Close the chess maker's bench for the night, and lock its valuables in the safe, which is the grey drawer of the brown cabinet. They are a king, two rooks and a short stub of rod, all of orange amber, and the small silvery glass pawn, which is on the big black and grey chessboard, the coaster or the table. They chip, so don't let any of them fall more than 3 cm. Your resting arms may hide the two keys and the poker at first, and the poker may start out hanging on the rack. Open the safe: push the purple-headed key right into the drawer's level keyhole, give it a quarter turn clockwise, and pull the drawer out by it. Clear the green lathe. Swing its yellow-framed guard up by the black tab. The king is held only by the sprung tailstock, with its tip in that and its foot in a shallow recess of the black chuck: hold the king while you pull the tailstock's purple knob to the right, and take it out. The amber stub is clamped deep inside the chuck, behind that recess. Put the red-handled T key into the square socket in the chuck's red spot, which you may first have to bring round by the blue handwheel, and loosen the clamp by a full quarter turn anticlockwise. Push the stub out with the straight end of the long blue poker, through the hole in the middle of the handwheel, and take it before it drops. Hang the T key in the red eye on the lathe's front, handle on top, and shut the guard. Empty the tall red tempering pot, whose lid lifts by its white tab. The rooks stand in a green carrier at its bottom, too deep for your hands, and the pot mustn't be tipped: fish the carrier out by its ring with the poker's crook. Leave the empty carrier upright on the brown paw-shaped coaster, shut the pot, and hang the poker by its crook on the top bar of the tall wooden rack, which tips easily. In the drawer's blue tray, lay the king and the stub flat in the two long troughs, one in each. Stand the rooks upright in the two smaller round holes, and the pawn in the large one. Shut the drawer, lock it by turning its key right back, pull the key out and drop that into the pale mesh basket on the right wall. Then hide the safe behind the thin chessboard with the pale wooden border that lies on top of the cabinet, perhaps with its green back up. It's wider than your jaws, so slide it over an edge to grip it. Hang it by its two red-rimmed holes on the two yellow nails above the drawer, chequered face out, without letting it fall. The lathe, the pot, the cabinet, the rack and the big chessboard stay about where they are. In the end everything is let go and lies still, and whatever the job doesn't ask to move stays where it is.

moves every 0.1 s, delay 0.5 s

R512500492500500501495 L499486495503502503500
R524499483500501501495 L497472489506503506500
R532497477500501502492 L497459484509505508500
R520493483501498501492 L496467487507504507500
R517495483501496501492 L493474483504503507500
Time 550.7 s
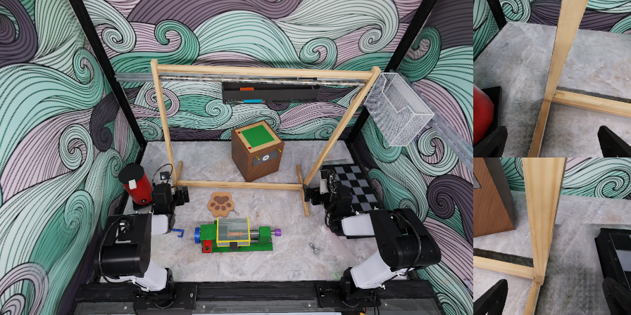C550 R580701381486538591599497516092 L428704378489550586599498515093

R519500480499496501492 L492481478502502506500
R525503475498497502492 L490477472502501506500
R517500482499496501492 L493482479501501505500
R515503483499495501492 L490490476499498503495
R517506483498495501492 L486500470495495500495
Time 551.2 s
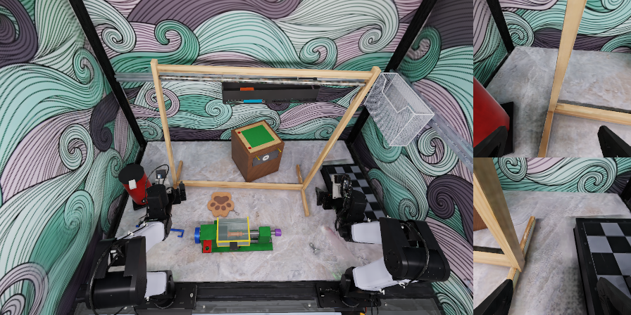C550 R592700375491538592599499510079 L427690375488538592599503512093

R525509479497497501492 L480499462495492498492
R517505484498496500492 L485499470496494498492
R515507485498495500492 L482505473493492495492
R517510486498496499492 L479512473489491492492
R524512485498498499492 L474509471488489491492
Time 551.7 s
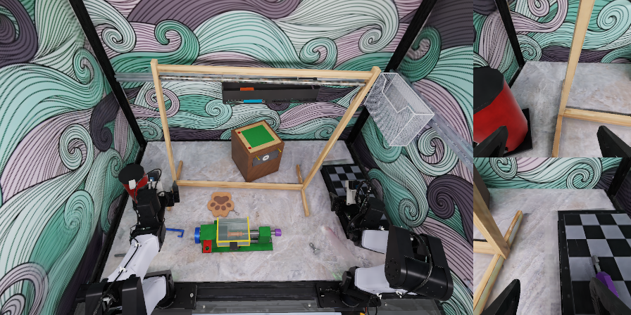C550 R605701367493539592600501507064 L422679366483530594599507515089

R518511490498497500492 L481501478492491492492
R505504496499495500492 L485493492493496494492
R497498502501494499492 L487495501492498495492
R495496504501495499492 L485493505492499495492
R496496504501496500492 L488494505493500496492
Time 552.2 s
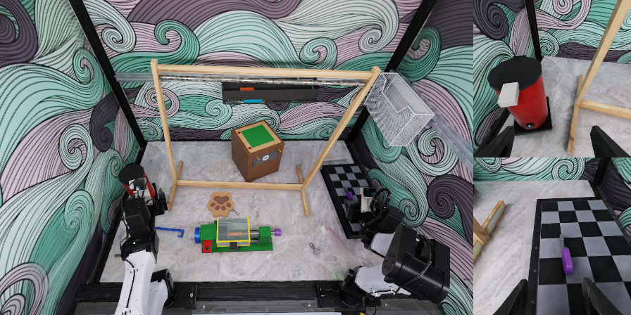C550 R616704361497541591600501503050 L414677355473533590596505527076

R497496504501496500493 L490494504494501498492
R497496504501497500500 L493493503496501499492
R497497503 L494492503497501499492
R498499502 L494493503497501499492
R498499501 L493492503497501499492
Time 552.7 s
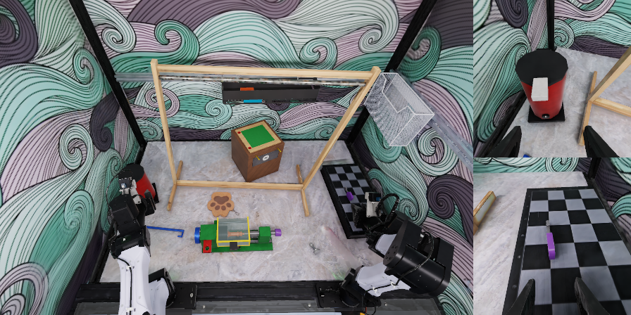C550 R620707358497543590600500503035 L406675353468543585594501535061

L493492503497501500492
L495493502498501500495
L498495501
L499496500
L499495500
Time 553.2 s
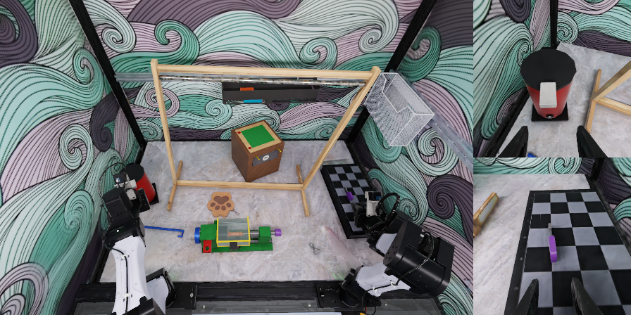C550 R620706359495542590600500505030 L403674354469548582594501535047

L499495500
L499495500
L499495500
L500497500
hold
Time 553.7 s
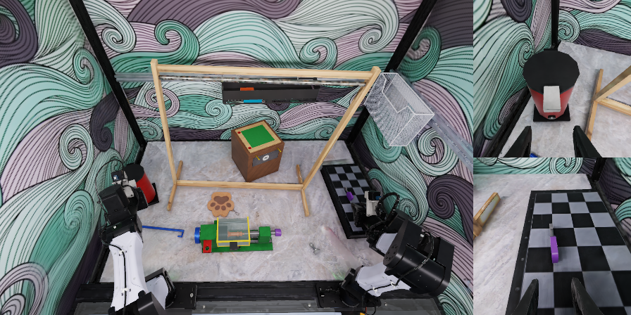C550 R619706359494543590600500506030 L401673355469550581594501535041

hold
hold
hold
hold
R500502511500496500500
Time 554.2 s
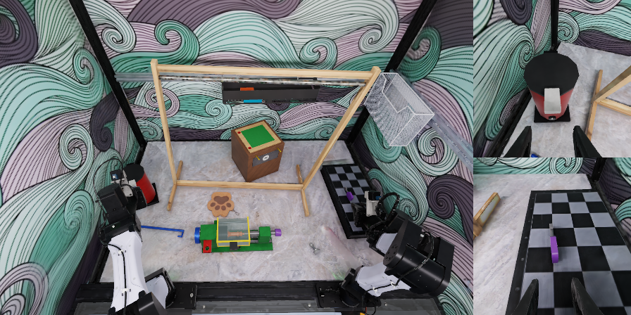C550 R619706359494543590600500506030 L401672355469550581594501535041

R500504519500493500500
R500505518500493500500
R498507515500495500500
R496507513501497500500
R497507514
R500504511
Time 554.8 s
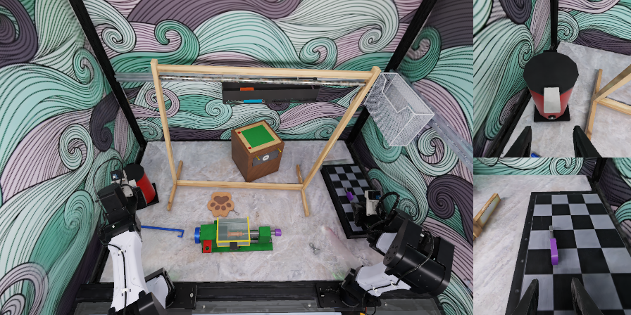C550 R620706361493542590600500508030 L401672355470550581594501534041

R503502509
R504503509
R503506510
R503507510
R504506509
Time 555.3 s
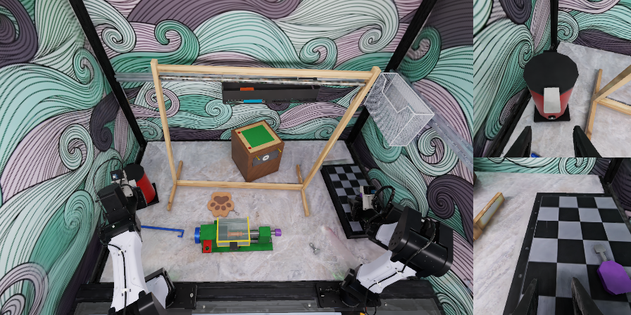C550 R618708367487543589599501515030 L401672355470550581594501534041

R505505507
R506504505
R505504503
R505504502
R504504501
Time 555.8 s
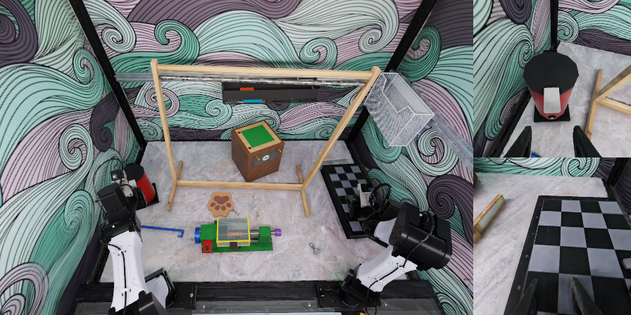C550 R617709370486542590599500516030 L401672355470550581594501534041

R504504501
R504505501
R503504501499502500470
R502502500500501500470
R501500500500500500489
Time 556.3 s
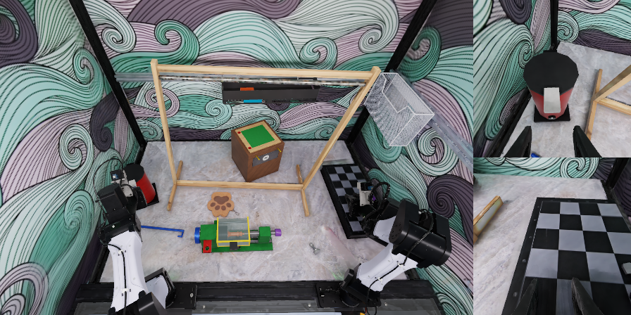C550 R618709372486541590599499515030 L401672355470550581594501534041

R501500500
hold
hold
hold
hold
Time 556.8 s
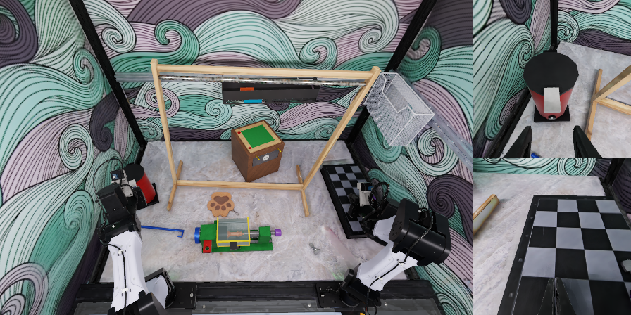C550 R618710372488542590599500514000 L401672355470550581594501534041

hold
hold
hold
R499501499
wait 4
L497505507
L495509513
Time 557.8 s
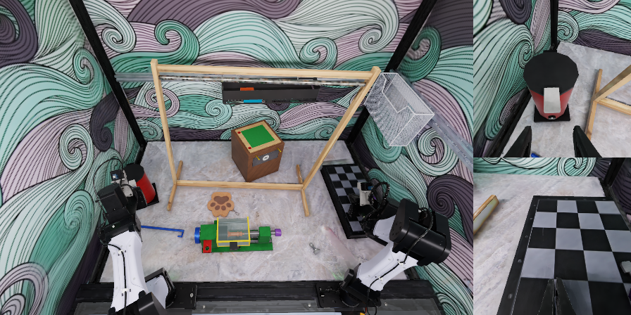C550 R618710372488542590599500514000 L401672355470550581594501534041

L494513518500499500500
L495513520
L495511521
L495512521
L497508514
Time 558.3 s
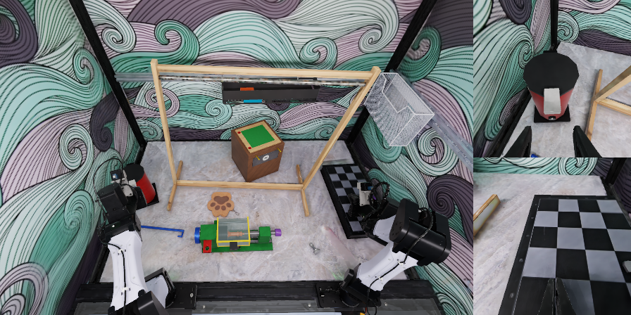C550 R618710372487542590599501514000 L400673356470551581594501535041

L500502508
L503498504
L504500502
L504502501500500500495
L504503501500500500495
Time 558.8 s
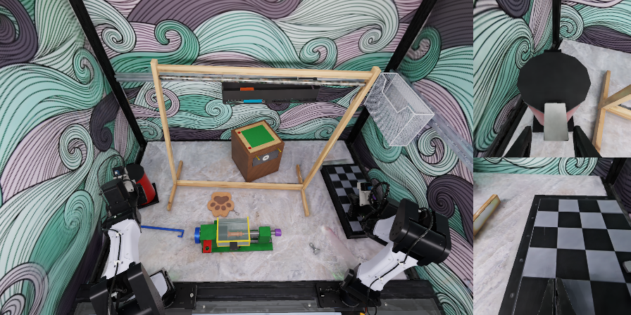C550 R618710372487542590599501514000 L397679363469552580593501536041

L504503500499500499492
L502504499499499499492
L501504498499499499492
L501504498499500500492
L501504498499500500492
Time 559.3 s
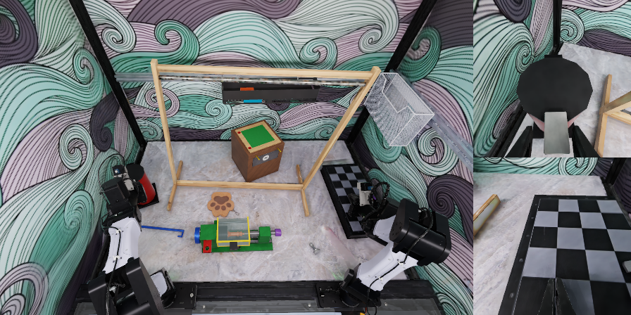C550 R618710372487542590599501514000 L397678364468550581593502536038

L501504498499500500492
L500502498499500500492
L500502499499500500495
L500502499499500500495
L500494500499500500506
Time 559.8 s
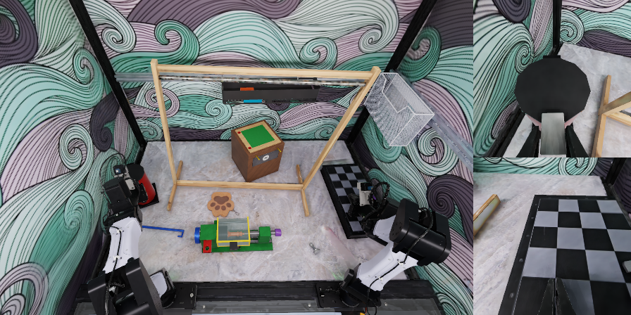C550 R618710372487542590599501514000 L397678365468550581593501536024

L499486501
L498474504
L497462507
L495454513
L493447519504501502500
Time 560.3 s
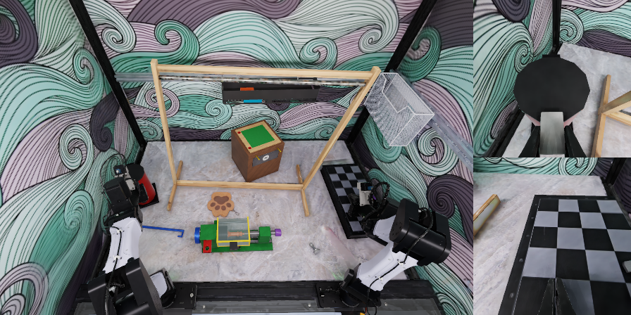C550 R618710372487542590599501514000 L397678365468550581593501536022

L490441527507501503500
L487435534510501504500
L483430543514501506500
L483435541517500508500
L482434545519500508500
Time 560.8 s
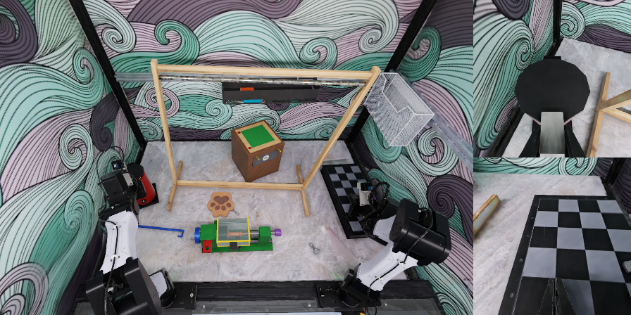C550 R618710372487542590599501514000 L397675365469557576593501537022

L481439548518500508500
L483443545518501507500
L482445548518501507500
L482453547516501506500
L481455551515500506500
